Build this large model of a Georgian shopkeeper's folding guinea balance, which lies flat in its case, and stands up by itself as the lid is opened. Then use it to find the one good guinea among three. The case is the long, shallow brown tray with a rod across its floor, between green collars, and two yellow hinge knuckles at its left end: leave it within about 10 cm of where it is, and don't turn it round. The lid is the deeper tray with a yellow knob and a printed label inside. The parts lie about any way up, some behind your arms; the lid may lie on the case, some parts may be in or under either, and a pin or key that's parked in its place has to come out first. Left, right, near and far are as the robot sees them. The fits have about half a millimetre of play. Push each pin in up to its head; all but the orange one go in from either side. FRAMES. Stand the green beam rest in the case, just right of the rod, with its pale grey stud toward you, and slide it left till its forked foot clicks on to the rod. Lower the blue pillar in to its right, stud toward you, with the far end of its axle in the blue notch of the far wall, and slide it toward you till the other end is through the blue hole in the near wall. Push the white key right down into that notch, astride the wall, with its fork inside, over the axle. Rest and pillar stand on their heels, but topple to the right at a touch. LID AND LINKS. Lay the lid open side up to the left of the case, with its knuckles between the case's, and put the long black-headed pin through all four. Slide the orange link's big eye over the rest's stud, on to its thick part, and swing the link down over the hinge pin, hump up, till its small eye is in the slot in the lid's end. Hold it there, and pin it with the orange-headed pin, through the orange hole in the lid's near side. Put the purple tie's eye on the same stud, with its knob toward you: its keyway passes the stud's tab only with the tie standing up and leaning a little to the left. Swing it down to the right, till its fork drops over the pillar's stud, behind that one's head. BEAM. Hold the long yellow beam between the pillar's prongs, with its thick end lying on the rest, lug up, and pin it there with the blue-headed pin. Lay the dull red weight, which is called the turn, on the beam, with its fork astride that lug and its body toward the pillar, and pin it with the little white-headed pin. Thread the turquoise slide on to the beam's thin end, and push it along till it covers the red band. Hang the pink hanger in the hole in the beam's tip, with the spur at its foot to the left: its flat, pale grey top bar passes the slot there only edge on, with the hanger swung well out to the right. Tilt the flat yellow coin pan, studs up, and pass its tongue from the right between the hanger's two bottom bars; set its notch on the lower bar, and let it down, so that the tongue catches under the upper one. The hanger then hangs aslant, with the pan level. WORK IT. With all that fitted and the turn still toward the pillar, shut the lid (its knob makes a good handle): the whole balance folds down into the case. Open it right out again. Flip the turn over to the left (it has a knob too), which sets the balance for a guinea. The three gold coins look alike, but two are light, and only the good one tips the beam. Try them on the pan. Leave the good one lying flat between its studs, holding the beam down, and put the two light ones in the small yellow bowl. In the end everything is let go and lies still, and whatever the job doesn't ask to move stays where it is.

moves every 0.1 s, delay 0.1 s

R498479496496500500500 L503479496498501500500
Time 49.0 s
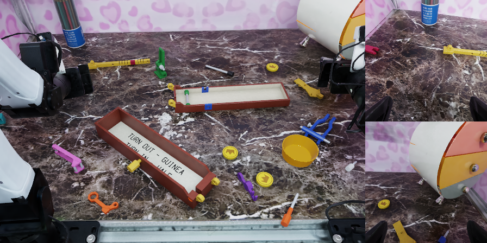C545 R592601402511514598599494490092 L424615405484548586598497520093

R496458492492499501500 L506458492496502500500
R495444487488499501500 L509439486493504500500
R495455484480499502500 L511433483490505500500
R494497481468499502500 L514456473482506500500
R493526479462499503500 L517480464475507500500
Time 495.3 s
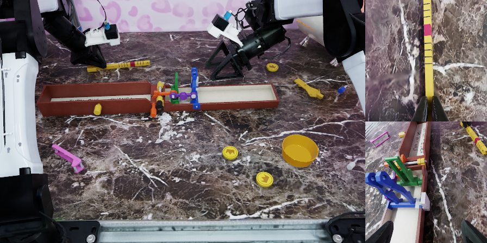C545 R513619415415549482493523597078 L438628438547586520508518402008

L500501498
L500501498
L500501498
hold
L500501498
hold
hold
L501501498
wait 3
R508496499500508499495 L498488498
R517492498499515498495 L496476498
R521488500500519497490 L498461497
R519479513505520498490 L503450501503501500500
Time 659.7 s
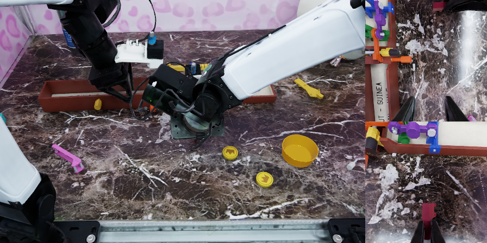C545 R504623371498580561600500504007 L468603375533594501500501400037

R499492508507502500500
R500494506506501500500
R500497504503501500500
R500498502
hold
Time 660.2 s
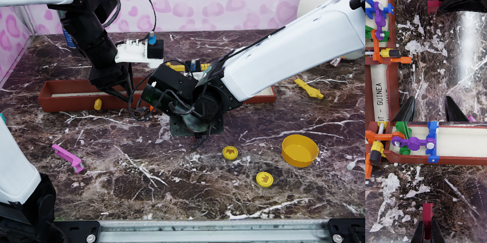C545 R504621373499575566600500503007 L468603375534594501500501400037

hold
hold
hold
hold
hold
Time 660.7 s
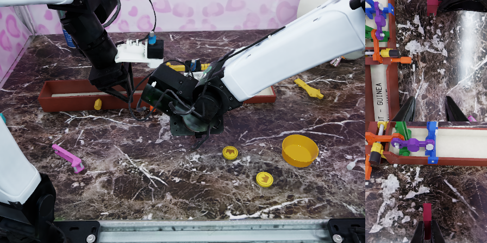C545 R504621373499575566600500502007 L468603375534594501500501400037

hold
hold
hold
hold
hold
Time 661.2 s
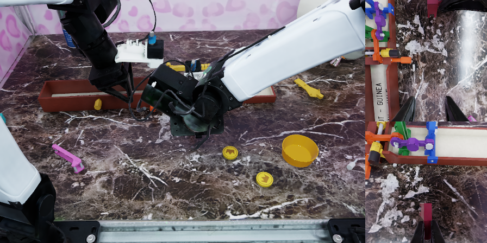C545 R504621373499575566600499502007 L468603375534594501500501400037

hold
hold
hold
hold
hold
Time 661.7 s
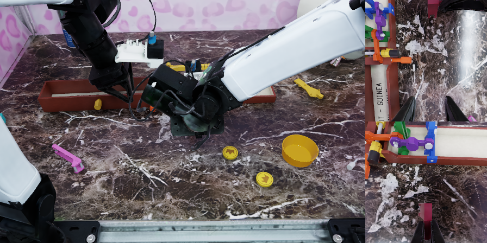C545 R504621373499575566600499502007 L468603375534594501500501400037

hold
hold
hold
hold
hold
hold
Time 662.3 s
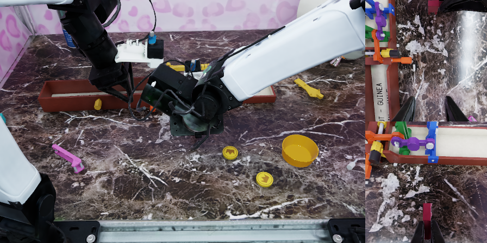C545 R504621373499576565600499503007 L468603375534594501500501400037

hold
hold
hold
hold
hold
hold
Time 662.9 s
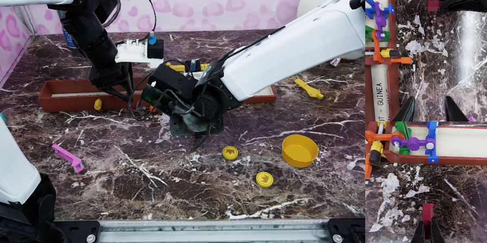C545 R504621373499576565600499503007 L468603375534594501500501400037

hold
hold
hold
hold
hold
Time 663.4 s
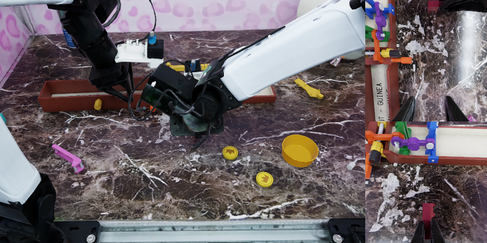C545 R504621373499576565600499503007 L468603375534594501500501400037

hold
hold
hold
hold
hold
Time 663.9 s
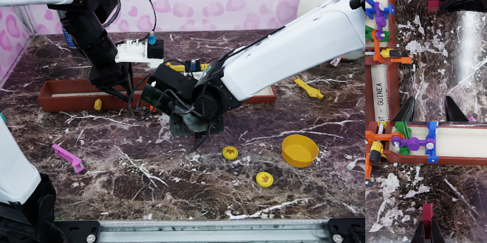C545 R504621373499576565600499503007 L468603375534594501500501400037

hold
hold
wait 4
R502503501
R503506502
R504509502
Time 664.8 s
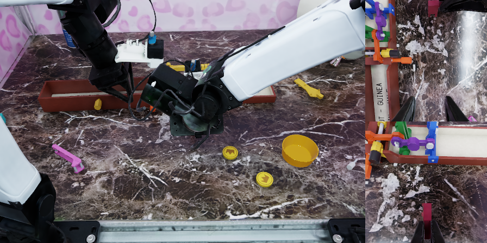C545 R503621373498576566600500503007 L468603375534594501500501400037

R506512502
R508515501
R509515501
R510513501
R510511501
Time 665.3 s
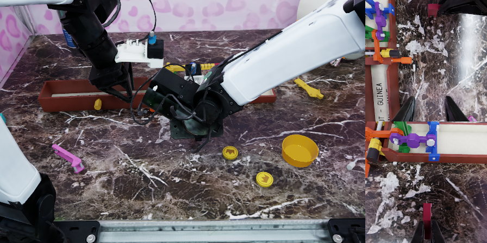C545 R504624373498575566600501503007 L468603375534594501500501400037

R512509501
R513508501
R513506502
R515507501
R518508500
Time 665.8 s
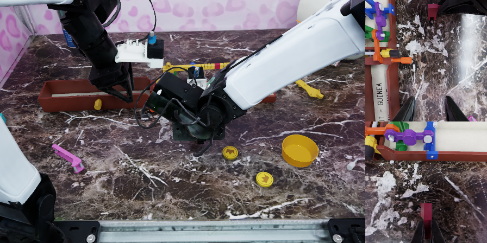C545 R505625373497575567600502502007 L468603375534594501500501400037

R518508500499500497500
R516506499
R512502501
R511501502
R511500502
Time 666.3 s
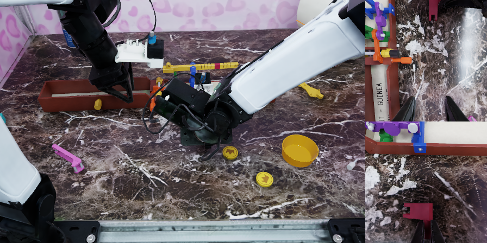C545 R510629372500576565600499501006 L468603375534594501500501400037

R511498502
R510498502
R510497503
R509496503
R509497502
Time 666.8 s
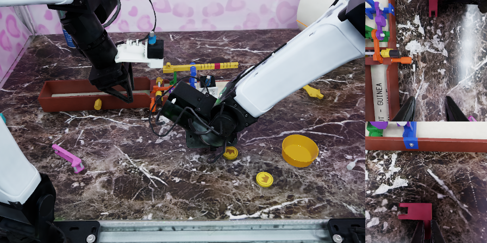C545 R512631372500576565600499501007 L468603375534594501500501400037

R509497502
R509497502
R509497502
R509497502
R510498502
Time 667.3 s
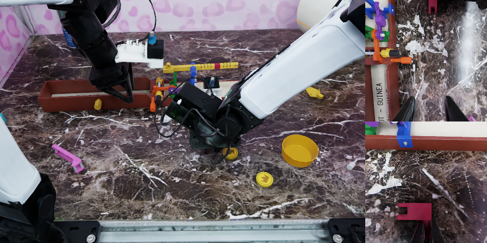C545 R514632373499575566600500501007 L468603375534594501500501400037

R511499501
R512500501
R511500501500499499516
R510500500499499499516
R510500500499499498511
